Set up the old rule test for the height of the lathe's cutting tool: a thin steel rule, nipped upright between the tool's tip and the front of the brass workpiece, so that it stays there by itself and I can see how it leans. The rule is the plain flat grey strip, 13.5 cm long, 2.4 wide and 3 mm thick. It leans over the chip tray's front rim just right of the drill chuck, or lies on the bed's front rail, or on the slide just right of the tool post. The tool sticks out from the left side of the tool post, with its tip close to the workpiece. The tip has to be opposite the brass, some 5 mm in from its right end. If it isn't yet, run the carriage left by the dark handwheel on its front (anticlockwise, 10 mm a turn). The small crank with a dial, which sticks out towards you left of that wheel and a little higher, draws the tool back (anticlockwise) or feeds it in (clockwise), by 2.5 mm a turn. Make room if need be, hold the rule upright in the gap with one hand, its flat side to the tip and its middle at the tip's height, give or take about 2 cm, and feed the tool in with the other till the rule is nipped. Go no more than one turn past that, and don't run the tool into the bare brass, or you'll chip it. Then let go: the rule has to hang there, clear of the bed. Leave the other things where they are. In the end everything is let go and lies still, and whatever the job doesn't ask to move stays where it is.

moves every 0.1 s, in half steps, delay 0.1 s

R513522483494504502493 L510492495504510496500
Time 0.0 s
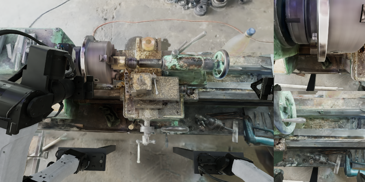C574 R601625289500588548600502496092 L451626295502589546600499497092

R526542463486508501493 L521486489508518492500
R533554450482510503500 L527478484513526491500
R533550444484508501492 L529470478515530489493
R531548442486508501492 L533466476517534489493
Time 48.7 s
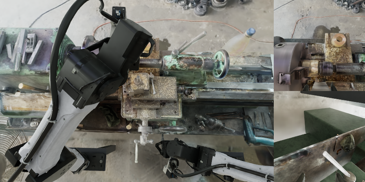C574 R524702242447584513416446501038 L488610317501570572600501497024

R513422485505510478507 L488502499
R499408488509510479500 L486500495
R486420499511510487500 L488494493
R466408504512510493500 L488494493
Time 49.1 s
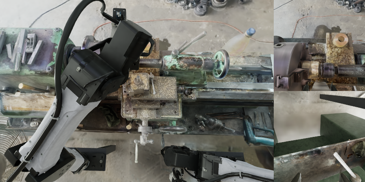C574 R530694236465593510407464501046 L488613318500570571600501498024

R470406500511510485500 L490496495
R466410496509508484500 L490498495
R448414501509508484500 L490498493
R440418505509508482500 L490498493
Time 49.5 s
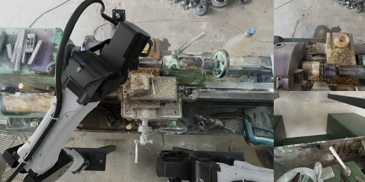C574 R527682233478597511403477502046 L487614319500570571600501498024

R438428506509508484500 L490496493
R427440510509506488500 L490496493
R421448513509504488500 L490496495
R415456515509504488500 L490496495
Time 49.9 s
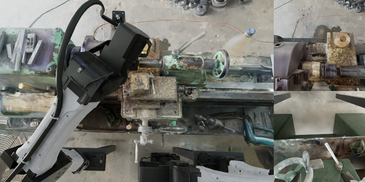C574 R518673232491599511400491503046 L487616319500570571600501498024

R411472515509502490500 L490496495
R411488515508502492500 L490498493
R419498513508502492500 L490496493
R447496513510502497500 L490494493
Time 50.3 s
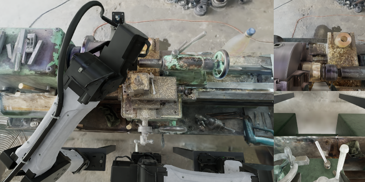C574 R504671233500599511400500504046 L487617320500570571600501498024

R465506512510500501500 L492490494
R477512511510500503500 L492490492
R479518511508500502500 L492488492
R483520511508500502500 L492488492
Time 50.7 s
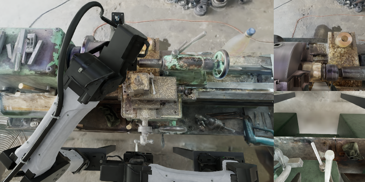C574 R499674233502599511400502504046 L486618320500570571600501498024

R493520512508500500500 L494488494
R499520510508502498500 L498494496
R501522510508502496500
R501522510508500498500 L502504500
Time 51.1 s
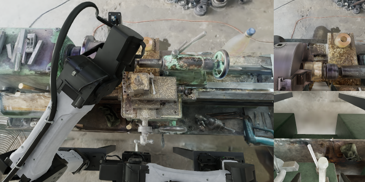C574 R498676233501599511400500504046 L485616319502569572600500497024

R501522510508500498500
R503520510508500498500
R501512510508500498500
R501506510508500498500
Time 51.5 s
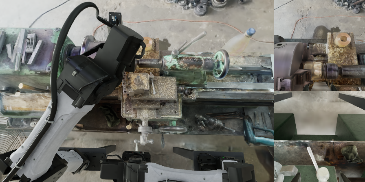C574 R498680233501599511400500504046 L486616319502569572600500497024

R499502510508500498500
R499502510508500498500
R499502510508500498500
R499502510508500498500
R500502508508500498500
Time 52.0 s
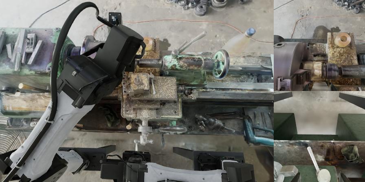C574 R498680233501599512400501504046 L486616319502569572600500497024

R500500506
R500498504
hold
hold
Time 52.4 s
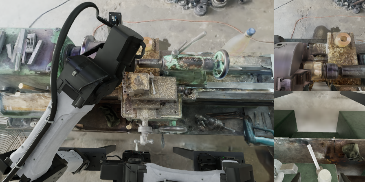C574 R498680234502599515400501504046 L486616319502569572600500497024

R500498500498502500464
R498498500498502500464
R498500500498500502482
hold
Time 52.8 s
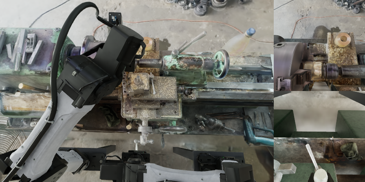C574 R497680234500599516400500504012 L486616319502569572600500497024

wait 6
R496510500
R490520499
R492526500
R494532500
R504540498
R514546499500500494500
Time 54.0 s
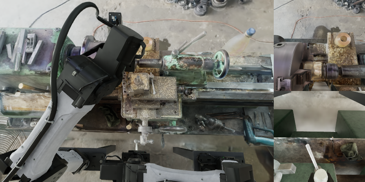C574 R497681234500599516400500503012 L486616319502569572600500497024

R530550498501502490500
R542552498499502484500
R560552497499502480500
R572552498499500478500
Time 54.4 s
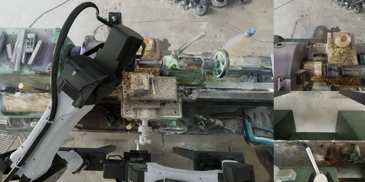C574 R499686234500599516400500504012 L486616319502569572600500497024

R576540496499500480500
R574528496499500484500
R570512498499500490500
R566500498498500492500
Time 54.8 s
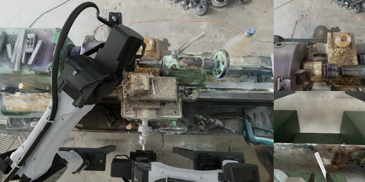C574 R505690234503599516400503504012 L486616319502569572600500497024

R566488496498498492500
R566480496498498492500
R562468496498498492500
R560458495498498492500
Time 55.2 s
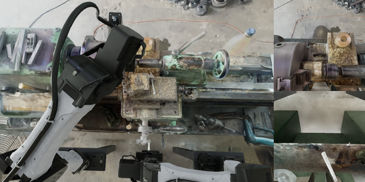C574 R511689234503599516400502505011 L486616319502569572600500497024

R548448497498498494500
R538442496500496498500
R524438497500496500500
R512434499500496500500
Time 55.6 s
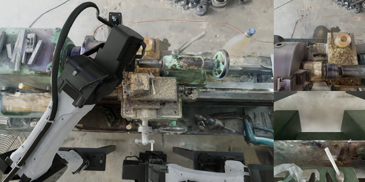C574 R513684234502599516400501506011 L486616319502569572600500497024

R490430499500496506500
R468424500499496514500
R454428501501496518500
R444432501501496520500
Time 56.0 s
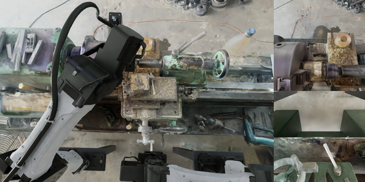C574 R512679234502599516400501506011 L486616319502569572600500497024

R438436502501496522500
R442442503501496522500
R438446502501496522500
R430446502501496524500
